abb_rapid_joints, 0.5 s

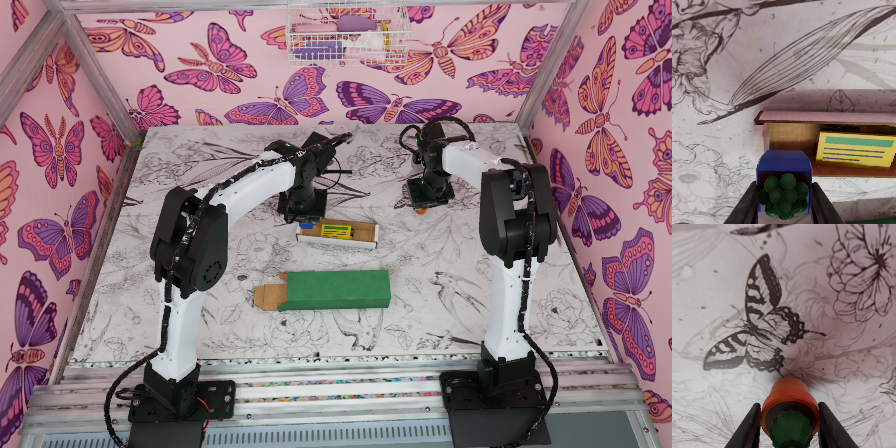R joints 10 123 92 -48 0 1, 442 -231 31, 17 2 -99, 14 -99 0, 36. L joints -34 123 103 -61 -4 -26, 379 60 80, 16 -4 -99, -14 -99 2, 34. Camera -156 9 877, 54 -2 -84, -4 -100 0
T_ROB_R: MoveAbsJ [9.7,122.7,91.7,-48.3,0.4,1.4], vmax, fine, tool0;
T_ROB_R: g_MoveTo 35.6;
T_ROB_L: MoveAbsJ [-34.2,123.1,102.8,-61.1,-3.9,-25.9], vmax, fine, tool0;
T_ROB_L: g_MoveTo 33.5;

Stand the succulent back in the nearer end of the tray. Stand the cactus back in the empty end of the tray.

T_ROB_R: g_MoveTo 27.7;
T_ROB_L: MoveAbsJ [-35.1,124.5,104.4,-60.1,-4.9,-26.4], vmax, fine, tool0;
T_ROB_L: g_MoveTo 22.7;
